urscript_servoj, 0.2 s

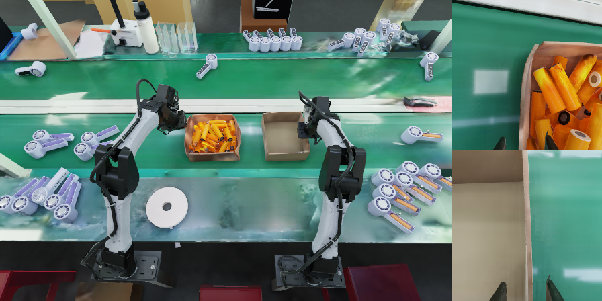R joints -5 131 104 -38 -2 -6, 542 -347 43, 44 1 -90, 4 -100 1, 30. L joints -12 129 116 -50 8 -20, 531 175 100, 41 -22 -89, 5 -96 26, 29. Camera -104 -45 946, 52 3 -85, 3 -100 -2
servoj([-0.0869, 2.2779, 1.8224, -0.6687, -0.0389, -0.1134]) # right
rq_move(173) # right
servoj([-0.2143, 2.2591, 2.0188, -0.8694, 0.1457, -0.3466]) # left
rq_move(175) # left

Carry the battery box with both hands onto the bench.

servoj([-0.0936, 2.2626, 1.8881, -0.7873, -0.0514, -0.1048]) # right
rq_move(172) # right
servoj([-0.2222, 2.2777, 2.0121, -0.8638, 0.1324, -0.3539]) # left
rq_move(178) # left
